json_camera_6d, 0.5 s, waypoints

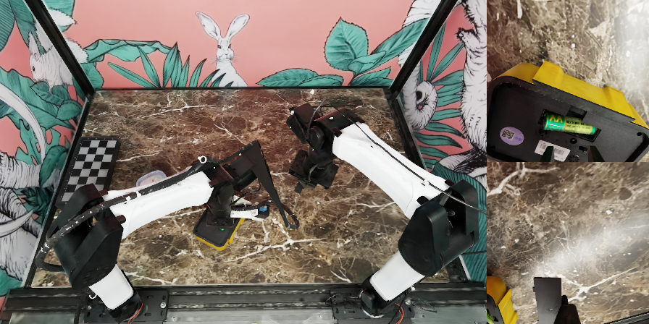R 164 57 777, -3 51 86, 87 43 -22, 1. L -50 149 798, 4 48 87, -8 87 -48, 26. Camera 836, 0 -52 -85
{"right": {"position": [0.164, 0.057, 0.777], "rotation": [0.484, -0.746, 0.457, 0.875, 0.432, -0.220], "gripper": 0.001}, "left": {"position": [-0.050, 0.149, 0.798], "rotation": [0.996, 0.057, -0.072, -0.085, 0.873, -0.479], "gripper": 0.026}}

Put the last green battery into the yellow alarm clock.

{"right": {"position": [0.164, 0.057, 0.777], "rotation": [0.485, -0.746, 0.457, 0.874, 0.433, -0.221], "gripper": 0.000}, "left": {"position": [-0.049, 0.147, 0.797], "rotation": [0.888, 0.397, -0.232, -0.459, 0.759, -0.462], "gripper": 0.027}}
